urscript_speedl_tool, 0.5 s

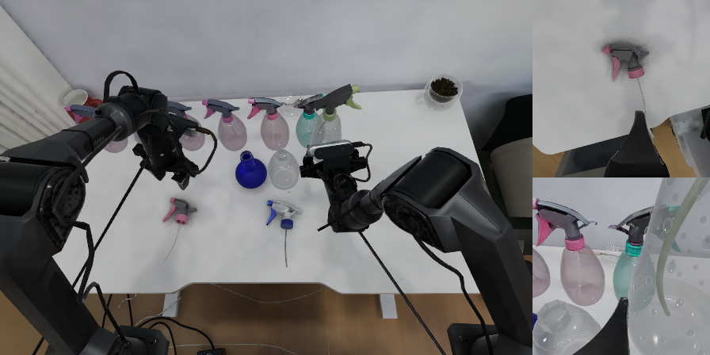R 76 694 439, -11 36 93, 99 -1 11, 73. L -269 648 350, -9 99 -11, 91 4 -40, 52. Camera 850, -8 88 47, 100 10 0

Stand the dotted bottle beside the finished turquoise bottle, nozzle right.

speedl(in_tool([-0.016, 0.090, 0.086, -0.21, 0.00, 0.09]), a=5) # right
rq_move(173) # right
speedl(in_tool([0.000, -0.008, 0.046, -0.02, -0.08, -0.19]), a=5) # left
rq_move(135) # left
